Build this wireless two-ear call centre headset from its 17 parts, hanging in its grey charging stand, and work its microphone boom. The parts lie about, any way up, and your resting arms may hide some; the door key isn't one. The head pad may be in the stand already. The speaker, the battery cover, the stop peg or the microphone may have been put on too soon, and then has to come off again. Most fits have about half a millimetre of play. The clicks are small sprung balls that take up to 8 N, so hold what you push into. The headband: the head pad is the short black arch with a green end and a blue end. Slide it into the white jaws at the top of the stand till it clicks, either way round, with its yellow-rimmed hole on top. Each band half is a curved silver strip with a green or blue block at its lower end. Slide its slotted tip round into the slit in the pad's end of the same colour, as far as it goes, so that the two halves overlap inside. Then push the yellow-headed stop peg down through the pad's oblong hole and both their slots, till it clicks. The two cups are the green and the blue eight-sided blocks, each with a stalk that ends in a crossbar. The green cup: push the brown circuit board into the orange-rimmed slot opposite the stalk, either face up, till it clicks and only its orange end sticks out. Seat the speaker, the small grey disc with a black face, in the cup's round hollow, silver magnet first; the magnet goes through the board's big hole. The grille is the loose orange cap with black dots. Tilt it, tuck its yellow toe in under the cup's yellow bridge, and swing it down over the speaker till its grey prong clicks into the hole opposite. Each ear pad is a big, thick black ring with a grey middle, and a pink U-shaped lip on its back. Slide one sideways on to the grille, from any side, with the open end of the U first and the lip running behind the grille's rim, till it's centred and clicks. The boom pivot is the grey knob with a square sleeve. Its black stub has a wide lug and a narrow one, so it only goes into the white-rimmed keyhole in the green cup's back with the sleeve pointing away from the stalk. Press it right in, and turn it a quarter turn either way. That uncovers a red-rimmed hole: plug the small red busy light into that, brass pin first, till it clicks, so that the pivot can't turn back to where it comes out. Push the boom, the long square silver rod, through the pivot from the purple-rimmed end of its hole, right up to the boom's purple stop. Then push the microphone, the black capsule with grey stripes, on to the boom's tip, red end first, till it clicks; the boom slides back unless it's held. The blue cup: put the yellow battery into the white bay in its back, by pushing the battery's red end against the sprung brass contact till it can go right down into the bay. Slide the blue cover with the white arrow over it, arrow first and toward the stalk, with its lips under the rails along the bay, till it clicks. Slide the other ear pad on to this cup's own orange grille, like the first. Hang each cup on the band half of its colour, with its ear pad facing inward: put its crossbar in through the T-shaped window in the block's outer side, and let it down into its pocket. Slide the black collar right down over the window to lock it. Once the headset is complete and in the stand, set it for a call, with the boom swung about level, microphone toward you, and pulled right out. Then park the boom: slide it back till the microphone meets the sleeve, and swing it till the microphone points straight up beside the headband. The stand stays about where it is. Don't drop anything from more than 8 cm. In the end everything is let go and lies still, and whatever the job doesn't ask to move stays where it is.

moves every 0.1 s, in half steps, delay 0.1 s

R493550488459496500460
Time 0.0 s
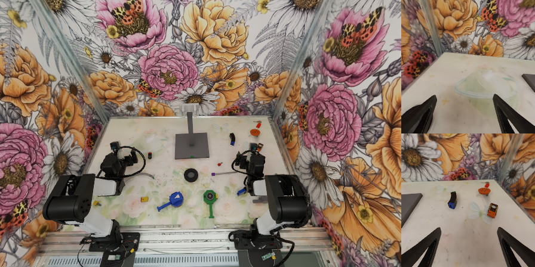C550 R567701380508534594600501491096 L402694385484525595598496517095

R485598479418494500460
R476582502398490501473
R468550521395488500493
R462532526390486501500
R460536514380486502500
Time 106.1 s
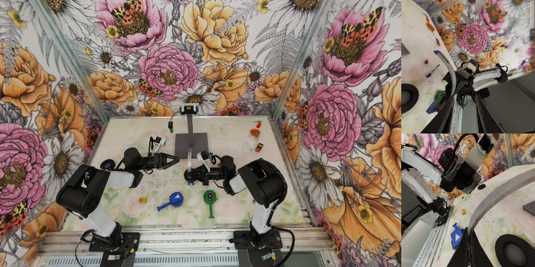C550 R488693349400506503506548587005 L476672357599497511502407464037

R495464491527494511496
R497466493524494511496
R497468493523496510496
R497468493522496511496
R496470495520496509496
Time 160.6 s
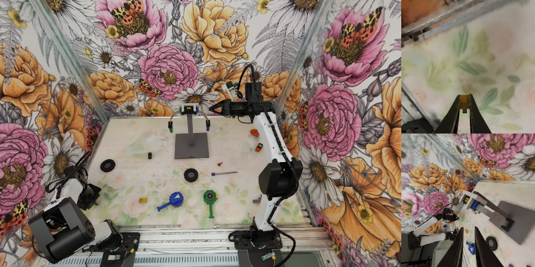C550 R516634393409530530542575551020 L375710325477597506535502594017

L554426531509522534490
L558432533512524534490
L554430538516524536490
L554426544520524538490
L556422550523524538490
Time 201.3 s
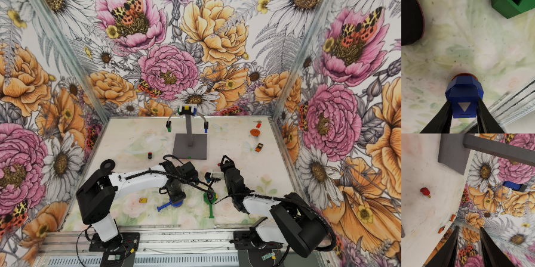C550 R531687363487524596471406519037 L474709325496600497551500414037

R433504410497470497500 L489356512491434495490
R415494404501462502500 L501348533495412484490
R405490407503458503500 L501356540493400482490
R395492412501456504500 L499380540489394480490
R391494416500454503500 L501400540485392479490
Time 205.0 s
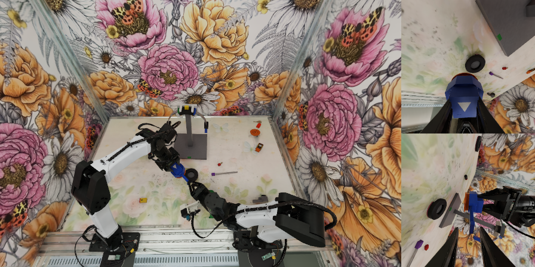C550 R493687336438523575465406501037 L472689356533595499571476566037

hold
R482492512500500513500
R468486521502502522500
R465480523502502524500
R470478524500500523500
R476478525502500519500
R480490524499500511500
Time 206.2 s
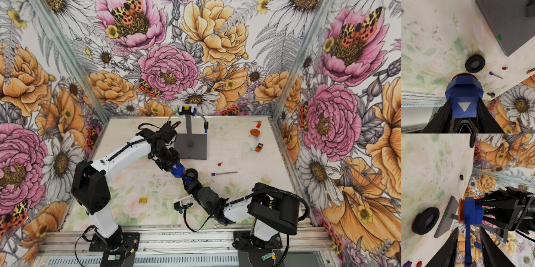C550 R485688343438519576472404501037 L472689356533595499571476566037

R494502515498502501500
R496500508
R497498503
hold
R503506500
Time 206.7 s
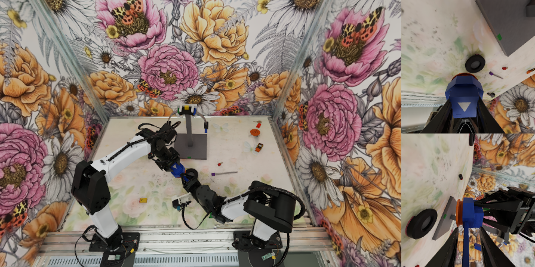C550 R484688345439518577473404501037 L472689356533595499571476566037

R503506500
R502506499
R502506499
R503506500
R503506500
R502504499
R502504499
R502504499
R502504499
R502504499
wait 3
R502502499500500500462
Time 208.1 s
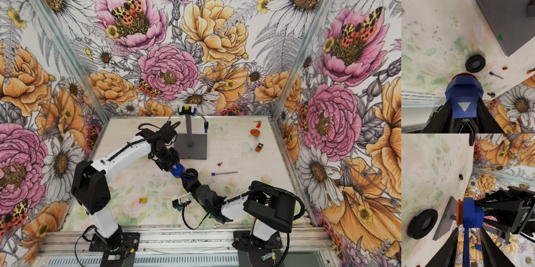C550 R484688345439519577473404502026 L472690356532595499571477566037

R502502499500500500462
R502502499500500500485
R498496501501500502494
R498496501501500502494
R500496500501500502494
R498496501
R500496500
R500496500
R500496500
R500496500
R500496500
R500496500
R500496500
R500496500
R498496501
hold
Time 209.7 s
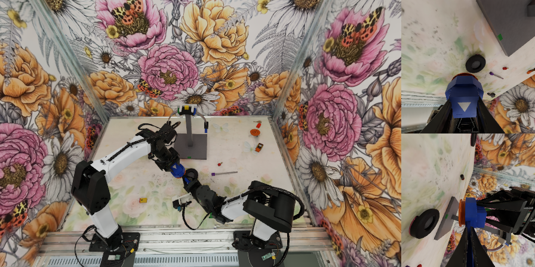C550 R485689345439520577472404503007 L472690356532595499571477566037

hold
hold
hold
R498496501
hold
R498496501
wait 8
R499496498 L495502507501498502490
R499496498 L492504512503498503490
R499496498 L488504517504496505490
R500496497501498502494 L485506523507496505490
R500496497 L482508525507496505490
R499496498 L481508528505496506490
R499496498 L478508530504496505490
L475510536504496505490
L472512535504498505490
R499498496 L469512538505496506490
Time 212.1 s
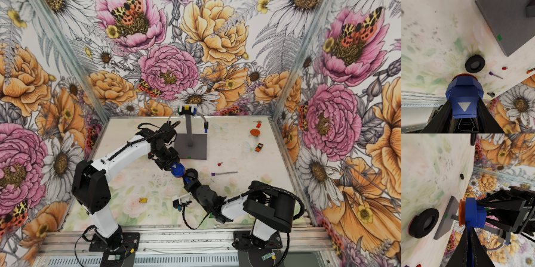C550 R485689346439520577472404502007 L472689357533594498571476566037

L467512539505496506490
L463512543505496506490
R500498497 L460514546506496508490
L458514547506496508490
L453514551508494509490
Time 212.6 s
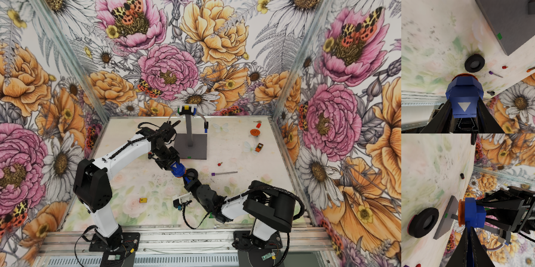C550 R485689346440520577472404502007 L472690357535594495572476565037

R497498497 L450514553508494509490
L447516556510494510490
L445516560512492511490
R499498496 L442518562513492513490
L440518566513492513490
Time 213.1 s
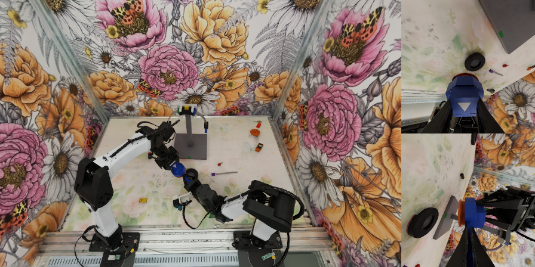C550 R485689346439520577471404502007 L472690357537592492572476565037

R499498496 L437520569514492514490
R499498496 L434520571515492516490
R499498496 L437520569515492516490
R501498494 L439520568517490517490
R501500494 L441520563517490517490
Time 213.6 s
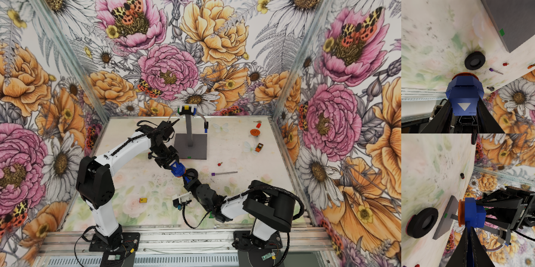C550 R485689346440520577471404502007 L472690357539591489572477565037

R501500494 L442520562517490517490
R501500494 L441520563517490517490
R501500494 L441520563517490517490
R501500494 L441520563518490516490
R501500494 L441520563518490516490
R501500494 L442518562518490516490
R501498494 L442520562517490517490
R501500494 L442520562518490516490
R501500494 L441520563518490516490
R502498493 L444518561522488521490
R501498492 L447516558526486523490
R501498492 L450514556530484527490
R501498489 L453514553534482529490
R501496489499498506493 L455512552535480531490
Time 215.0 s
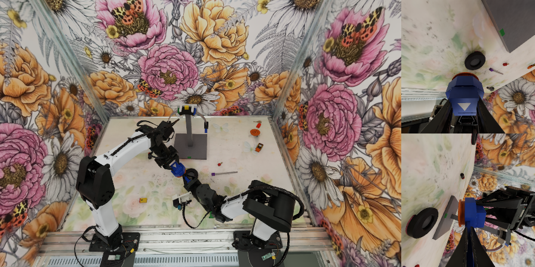C550 R485689346439520577471404502007 L471690358538592492572477565037

R500496487499498506493 L463508543534480529490
R502496490499500506493 L464508547531482526490
R501496492 L462510551527484524490
R501496494 L462512554525488521490
R501496494 L462512554525488521490
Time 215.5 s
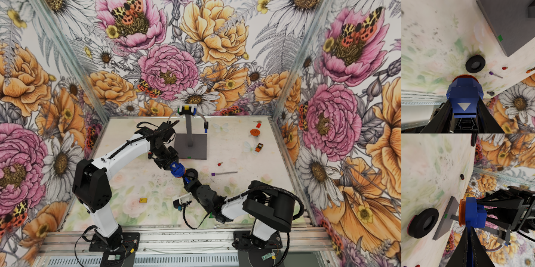C550 R485689345439519577471404501007 L471690357534594496571477567037

R501496494 L462512554525488521490
R502496496 L462512554525488521490
R500496497 L460512556524488520490
R500496497 L460512556524486520490
R500496497 L458512557524486520490
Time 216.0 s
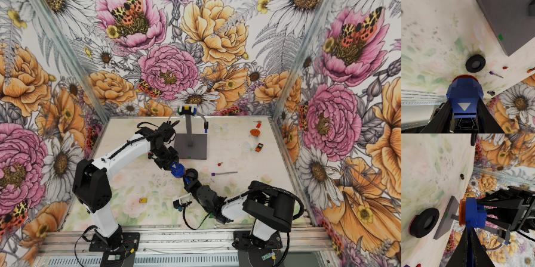C550 R485689345439519577472404502007 L471690357534594496571477566037

R500496497 L458512557524486520490
R499496498 L460512558524486520490
R499496498 L461512557524486520490
R500496500 L462512554522488518490
R500496500 L463512553520490515490
R500496500 L463512550516492513490
R500496503 L467512548514492511490
R500496503 L467512548513492510490
L465512549513494510490
L465512549510494510490
L465512546510494510490
L470514545509496508490
R501500504 L472514541509496508490
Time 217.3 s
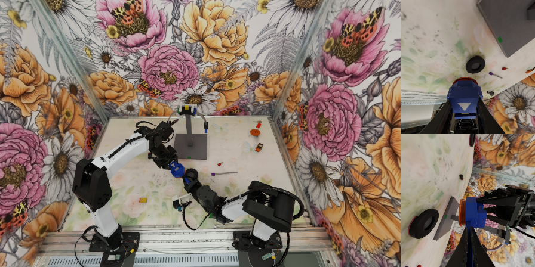C550 R485689345438519577473404502007 L469689358535594495571477566037

R501500504 L473514540508496507490
R501500504499502498494 L475514539508496507490
L478514536508496507490
L481512534508496507490
L482512532508498507490
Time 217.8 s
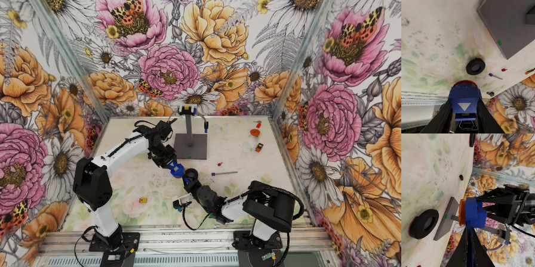C550 R485689345438519576473404502007 L468690359535594495571477567037

L481512531508498507490
L483510529507496505490
L489506522507498505490
R498496501 L498502507
L511500488
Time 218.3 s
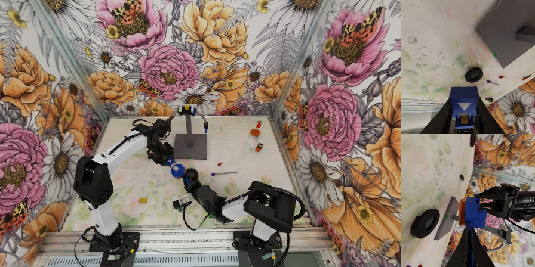C550 R485689345438519576474404503007 L464692366531595502570476567037

L513498481495504497490
R500504503 L511498481493502495490
R500506503 L509498482493502495490
R501506502 L507498484493502498490
R501508502 L504498486495500497490
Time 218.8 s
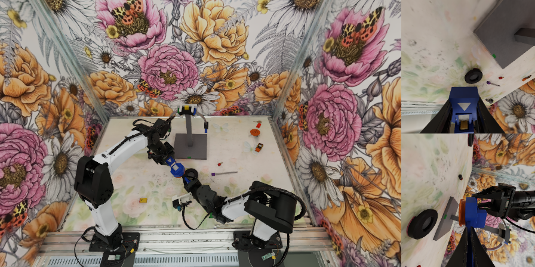C550 R485688345439518577474403502007 L465692365531595501571476567037

R500508500 L502498490
R500508500 L501498494
R500508500 L499498496
R501508502 L499498496
R500508500 L499500496
R500506500 L501500494
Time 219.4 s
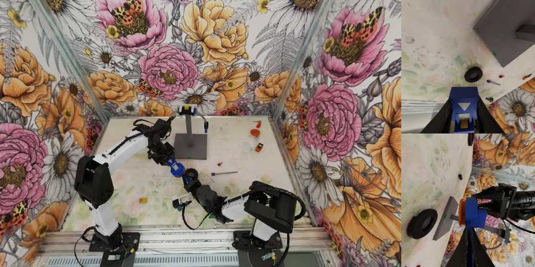C550 R485688345439518577474403502007 L465691365532595501571476567037

R500506500 L501500494
R500506500 L501498494
R500506500 L501498494
R500504500 L501498494
R502504499 L501496494
L502496496
L502496496
R502506499499498498494 L482496519505502503490
R501512494497498497494 L464496545515500509490
R501514492496496495494 L448496566520500512490
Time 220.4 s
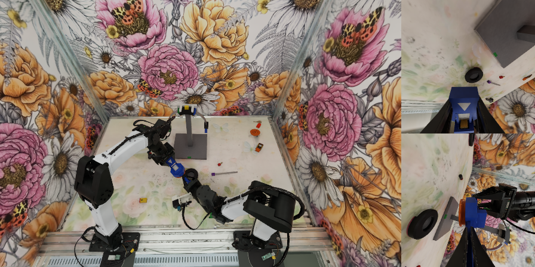C550 R485689345439519577473404502007 L465692365532595500570477567037

R498512491497496497494 L455496565523500512490
R499502496 L446516544519502521490
R499496496 L438540519515502529490
R497494497 L429552508512502534490
R497490497501498504494 L420556503512500534490
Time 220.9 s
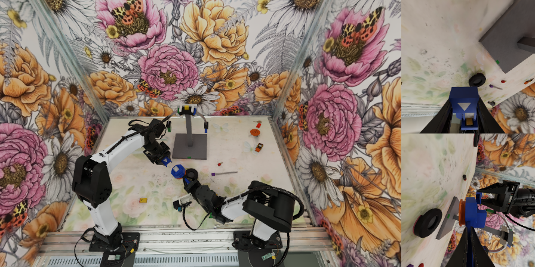C550 R485691345440522576470405504007 L456696365525597500572481567037

R496488498502498506494 L420552506515502534490
R496486498503498507494 L420552503515502534490
R497484500503498507494 L428554504515502531490
R497482500503498507494 L435556506514502527490
R497480500505498509494 L442552511515502524490
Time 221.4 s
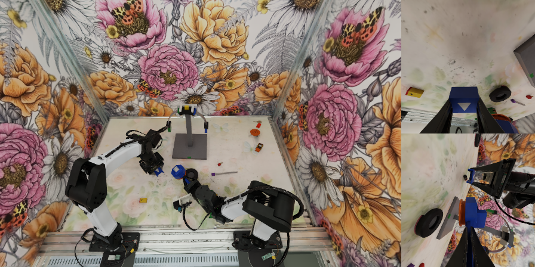C550 R485691345440523576469405504007 L446707358512599498574492567037

R496480498505498509494 L452536521515502521490
R496478498505498509494 L465528523514502517490
R496478498503498510494 L473526524511502514490
R496478501503498510494 L474528519509502514490
R497480500503498510494 L474526519509502514490
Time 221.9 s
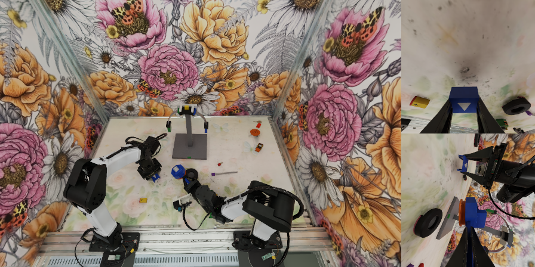C550 R485690345439522577470405503007 L442713355509600497574495567037

R496482498503498507494 L475526517506502513490
R496486498502498506494 L475526517506502513490
R497488497 L475528517506502513490
R499490498 L474532513503502513490
R499492498 L476530515503502513490
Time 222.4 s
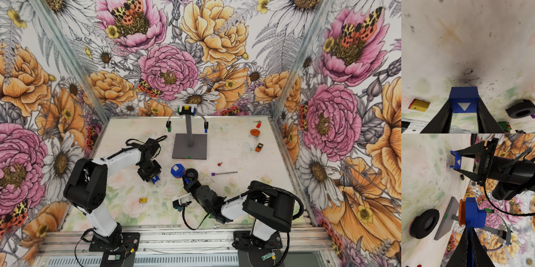C550 R484689345439519577472404502007 L442715353509600496574496567037

R499492498 L475526517503502513490
R499494498 L477524519504502512490
R500494500 L477522519504502512490
L478522518504502512490
L479520519504502512490
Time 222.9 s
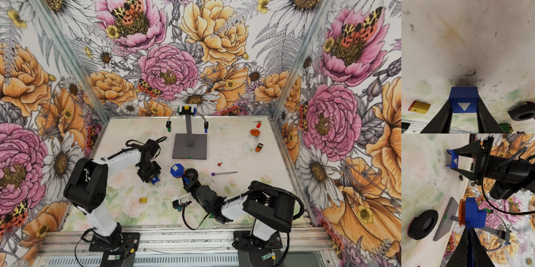C550 R484688345438518576473404502007 L442716353508600496574496567037

L479520519504502512490
L480518516504502512490
L484510513503502510490
L489504509503502507490
L494500505
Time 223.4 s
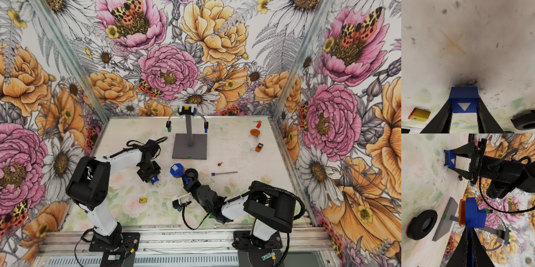C550 R484688345438518576474404502007 L439719355504600497575499566037

hold
hold
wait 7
L503504503
L505508506503498497490
L505512506
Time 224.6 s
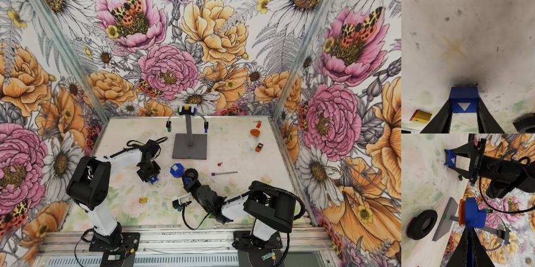C550 R484688345438518576474404502007 L439719356502600498575500566037

L505514506
L503520500502500499490
L501524494499500498490
L500500500
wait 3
L503500503502500499528
L503500503502500499528
L501500502502500499525
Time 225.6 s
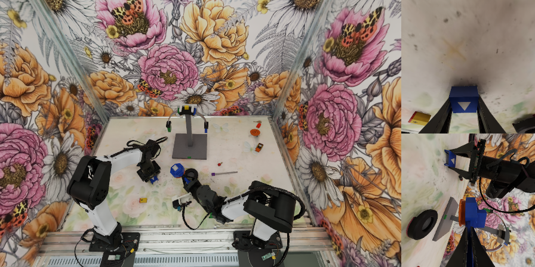C550 R484688345438519576473404502007 L439719356503600498575499566063

hold
hold
hold
hold
hold
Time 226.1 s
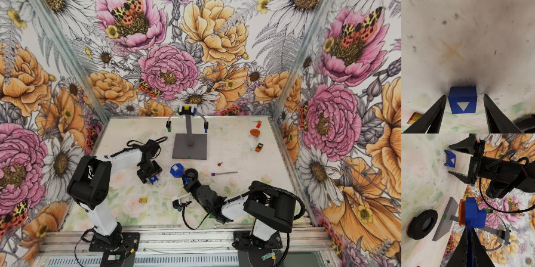C550 R484688345438519576473404502007 L439719357503600499575499566064

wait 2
L496474485494508502500
L490446472488518504500
L491422476495542504500
L496408485504564499500
L494428477507586499500
L492456465506600501500
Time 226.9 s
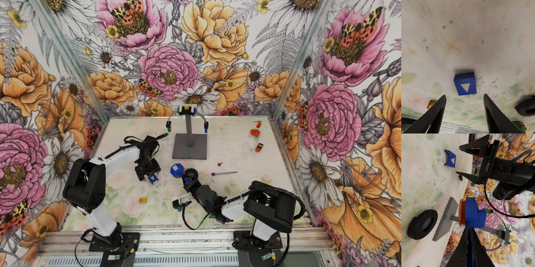C550 R484688345438519576473404502007 L439708355503600500591497541064

L489478452503608503500
L487490443499610506500
L486490442499612506481
L490488446502614506481
L488488448502614506490
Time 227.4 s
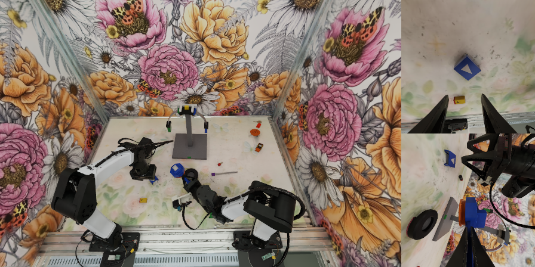C550 R484688345438519576473404502007 L438706347503600499599497484046

L488488448502614506500
L486490447502614506500
L486490447501614504500
L486490447501614504500
L487492449499614506500
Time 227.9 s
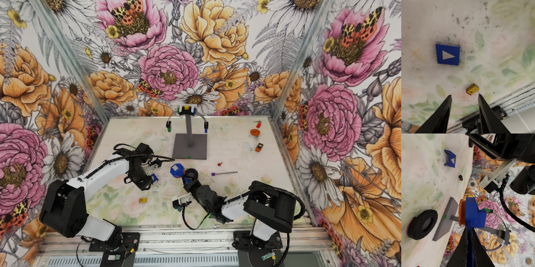C550 R484688345438519576473404502007 L436704337502600500567498426046

L488492448499610506500
L490492449499606506500
L493494459503588503500
L496496470507572502500
L494512474503546503500
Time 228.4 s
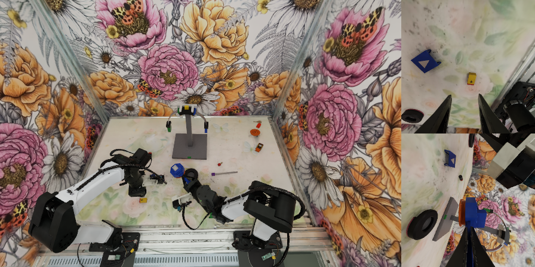C550 R484688345438519576473404502007 L435703329501600501515501401046

L491526474498528504500
L495524484497514503500
L499514493501508502500
hold
hold
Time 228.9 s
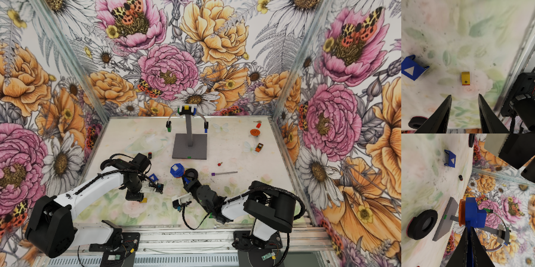C550 R484688345438519576473404502007 L434706326499600500504500400046

hold
hold
hold
hold
hold
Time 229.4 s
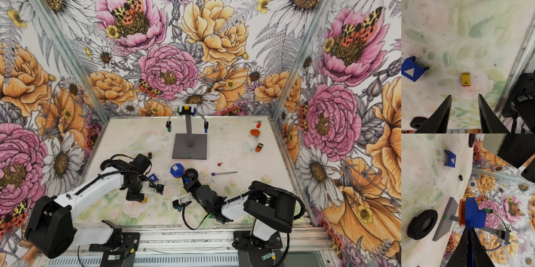C550 R484688345438519576473404502007 L434706326499600501503501400046

hold
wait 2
L503522510503496497500
L505540519506492495500
L508546522506492495500
L508542519505492496500
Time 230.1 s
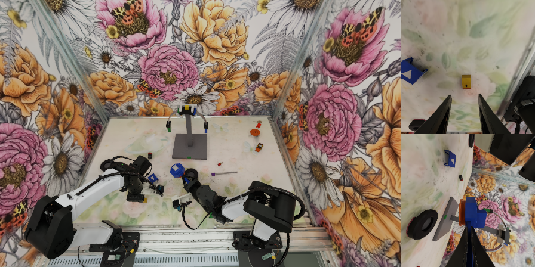C550 R484688345438519576473404502007 L434710326500600502503502400046

L505536516503492497500
L502534509502494499500
L498530504499494498500
L498522504497494500500
L498518501497494500500
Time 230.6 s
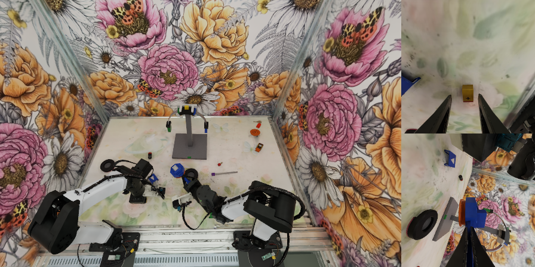C550 R484688345438519576473404502007 L434716327500600503503503400046

L497516500496494501500
L495518494494494502500
L494520492493494503500
L494518492494494502500
L496512495496494501500
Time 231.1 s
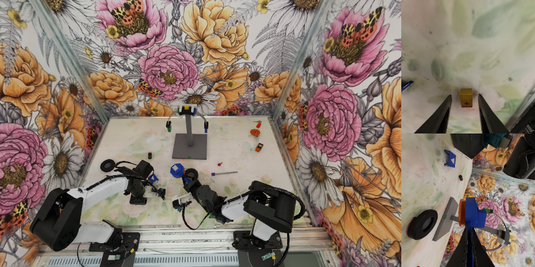C550 R484688345438519576473404502007 L434719326499600501504501400046

L496508498496494501500
L497504500497494500500
L497504500497494500500
L497504500497494500500
L497504500
hold
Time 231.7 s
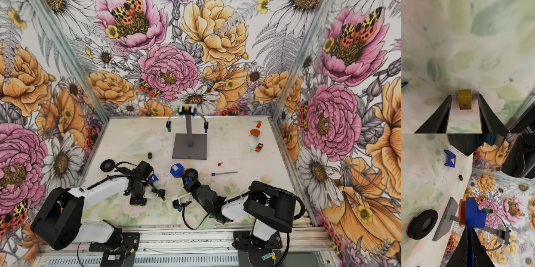C550 R484688345438519576473404502007 L433719326499600500505500400046

hold
hold
L503500500500500500460
L503500500500500500460
L503500500500500500474
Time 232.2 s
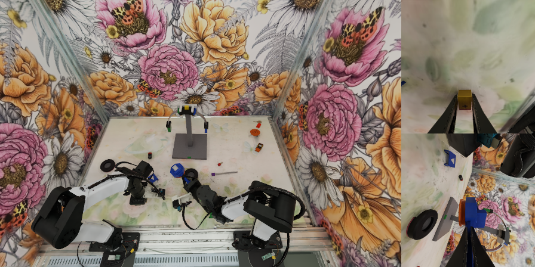C550 R484688345438519576473404502007 L433720326499600500507500400019

L503500500500502500481
L503500500500502500481
L503500500500502500481
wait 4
L493468488494488502490
L485438476488476507490
L500404490493450503490
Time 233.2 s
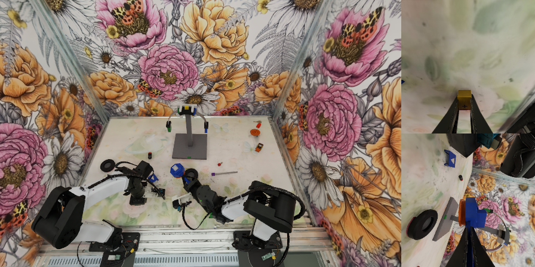C550 R484688345438519576473404502007 L433717325498600498510498401019

L515384509500428500490
L528390519503408497490
L535400521502396496490
L538414521498392494490
L539424525497390493490
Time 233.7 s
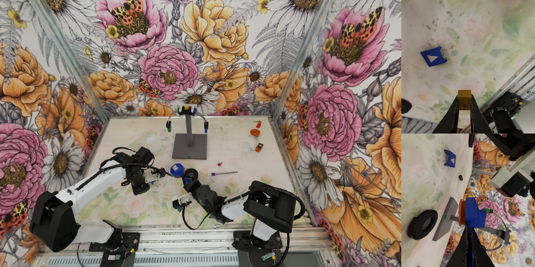C550 R484688345438519576473404502007 L440697334501600503557502418019

L540432527495388491490
L541436528495388491490
L544442532497388490490
L545446536496388488490
L545454536494388487490
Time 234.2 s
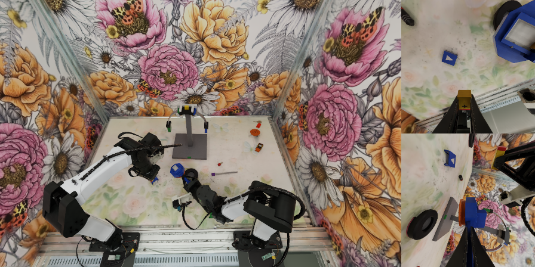C550 R484688345438519576473404502007 L450685343506600506595496470019

L546458540494388487490
L546466540493390485490
L547472542493390485490
L548478543495394484490
L549484545495398484490
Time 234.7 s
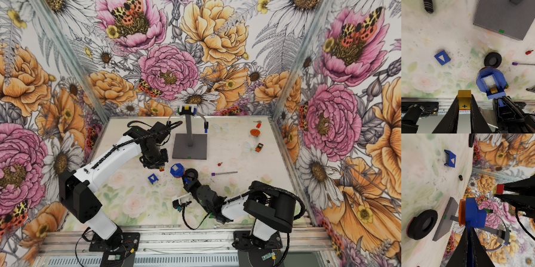C550 R484688345438519576473404502007 L460680354511599508593487534019

L547490542497418484490
L543496540499434486490
L534510516499462493490
L529520497500484497490
L518516491
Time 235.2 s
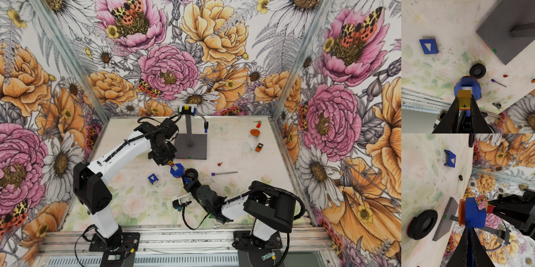C550 R484688345438519576473404502007 L468682358514599509575484565019

L505510493
hold
L497496503
L496498501
L496498501
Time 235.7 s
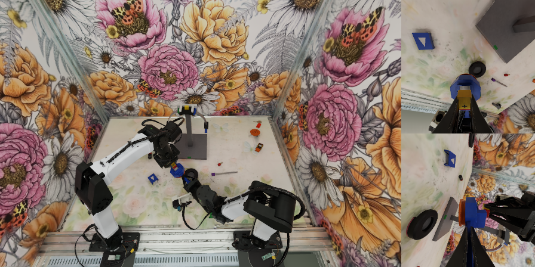C550 R484688345438519576473404502007 L469683357514599508574484565019

L496496501
L496494501
L496494501
L496494501
L496494501
L496494501
